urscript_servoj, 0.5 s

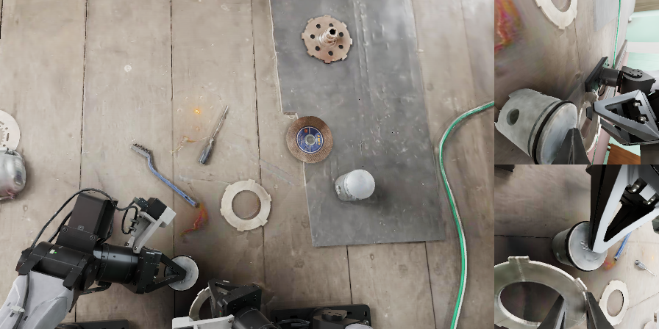R joints 85 48 23 -31 25 -20, 85 -21 73, 45 46 -76, 86 0 51, 21. L joints -18 72 24 -33 62 -8, 116 41 72, -21 -85 -48, -14 -46 88, 0. Camera 178 21 767, 18 -15 -97, -3 -99 15
servoj([1.4824, 0.8398, 0.4067, -0.5490, 0.4388, -0.3511]) # right
rq_move(197) # right
servoj([-0.3202, 1.2627, 0.4272, -0.5806, 1.0756, -0.1381]) # left
rq_move(255) # left

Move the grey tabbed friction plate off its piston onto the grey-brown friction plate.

servoj([0.9998, 0.8085, 0.5725, -0.7970, 0.1249, -0.5311]) # right
rq_move(206) # right
servoj([-0.3140, 1.2403, 0.4455, -0.6396, 1.0397, -0.1320]) # left
